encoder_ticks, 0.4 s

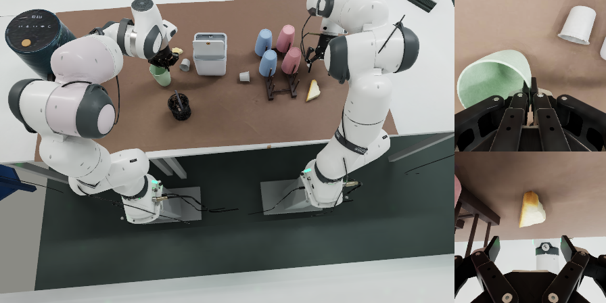R joints 21 23 -31 -109 14 83 -3, 410 -420 80, -69 18 -71, -23 -97 -2, 87. L joints 10 -2 -33 -132 -2 131 -21, 482 243 99, 0 0 -100, 5 -100 0, 5. Camera -221 28 1098, 29 -2 -96, -8 -100 -1
2284,2308,1700,809,2206,2992,2019,87,2165,2025,1671,548,2029,3541,1809,5

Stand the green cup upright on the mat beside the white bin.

2296,2315,1693,812,2202,2995,2025,88,2165,2025,1671,547,2029,3541,1809,0
